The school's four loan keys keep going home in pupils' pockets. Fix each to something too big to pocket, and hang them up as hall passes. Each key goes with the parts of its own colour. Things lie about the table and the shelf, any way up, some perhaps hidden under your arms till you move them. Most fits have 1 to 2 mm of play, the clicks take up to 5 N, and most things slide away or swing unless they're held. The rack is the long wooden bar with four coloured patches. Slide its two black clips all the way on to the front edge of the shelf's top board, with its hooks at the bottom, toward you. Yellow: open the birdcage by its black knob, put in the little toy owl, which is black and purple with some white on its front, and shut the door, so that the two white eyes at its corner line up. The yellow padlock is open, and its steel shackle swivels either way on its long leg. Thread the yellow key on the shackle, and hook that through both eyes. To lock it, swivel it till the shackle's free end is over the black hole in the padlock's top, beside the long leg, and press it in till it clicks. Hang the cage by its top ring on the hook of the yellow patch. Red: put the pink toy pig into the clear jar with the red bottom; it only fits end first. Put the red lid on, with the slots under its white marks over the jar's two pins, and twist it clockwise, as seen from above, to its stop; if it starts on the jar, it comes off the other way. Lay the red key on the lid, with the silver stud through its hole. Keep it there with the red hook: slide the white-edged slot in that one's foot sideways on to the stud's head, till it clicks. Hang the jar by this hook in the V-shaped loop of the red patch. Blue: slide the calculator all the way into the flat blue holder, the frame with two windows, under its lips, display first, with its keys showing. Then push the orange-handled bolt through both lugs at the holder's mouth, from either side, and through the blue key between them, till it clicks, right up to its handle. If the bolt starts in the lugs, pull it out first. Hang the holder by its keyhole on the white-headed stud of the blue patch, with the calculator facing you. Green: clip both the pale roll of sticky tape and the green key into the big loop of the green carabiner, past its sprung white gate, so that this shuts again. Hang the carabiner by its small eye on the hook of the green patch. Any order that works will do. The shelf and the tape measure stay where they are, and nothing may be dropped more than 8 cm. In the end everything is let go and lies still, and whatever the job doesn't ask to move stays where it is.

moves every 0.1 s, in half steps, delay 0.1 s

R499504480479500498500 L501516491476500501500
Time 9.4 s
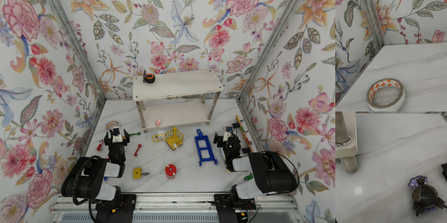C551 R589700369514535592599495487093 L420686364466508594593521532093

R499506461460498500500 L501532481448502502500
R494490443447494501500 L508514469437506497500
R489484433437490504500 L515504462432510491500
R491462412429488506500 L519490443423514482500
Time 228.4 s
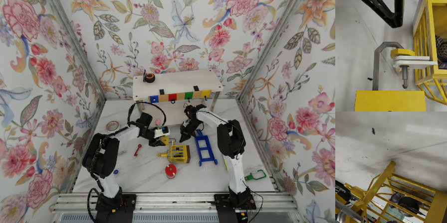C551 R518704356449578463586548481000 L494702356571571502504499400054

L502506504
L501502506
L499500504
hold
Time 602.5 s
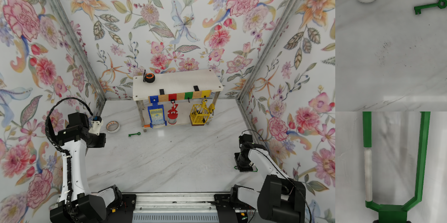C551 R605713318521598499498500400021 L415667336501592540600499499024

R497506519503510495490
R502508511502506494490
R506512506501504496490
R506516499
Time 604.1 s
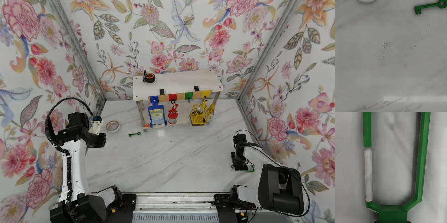C551 R604718321523597498493500400021 L415667336501592540600499499024

hold
hold
R497500483492502502514 L518500531512538496512
R494498465483504503514 L536502562524576492512
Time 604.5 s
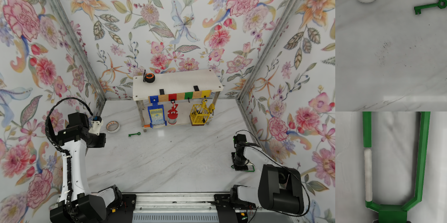C551 R604718321524597498493500400022 L415667336502592540600499498026

R490474472486498503513 L538508583528594490507
R485450483489492502500 L536512591529596488500
R486432507496472502516 L531514590531592489500
R488426526499454502515 L530510589535590490500
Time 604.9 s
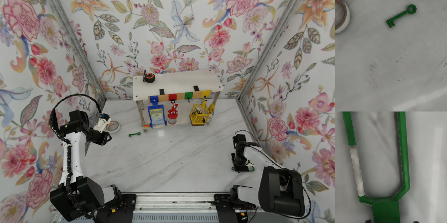C551 R602715318523597495496496400037 L419672346524588540592493461035

R492450516489436502509 L529524586535588490500
R493472503479422503500 L528540584535586487500
R496486495473412501500 L529564579529580486500
R498488496473406501500 L531578573525576483500
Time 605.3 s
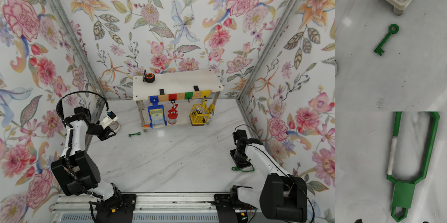C551 R601708321524597499524493403049 L421680358544583535568494427035

R497488501474404502500 L530576563523568484500
R498486503476402503500 L531568554520560484500
R498486506476402503500 L530558549518554483500
R498484506478402504500 L528556548514548483500
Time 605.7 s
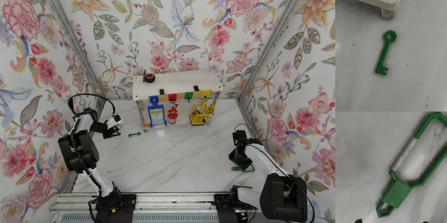C551 R600708321524597497563482424049 L423695368558578523542495409035

R499484509479402503500 L528560545512546482500
R497484508478402504500 L531564540508544481500
R497484508478402504500 L530538520504532483500
R496486509478402504500 L527512503501520484500
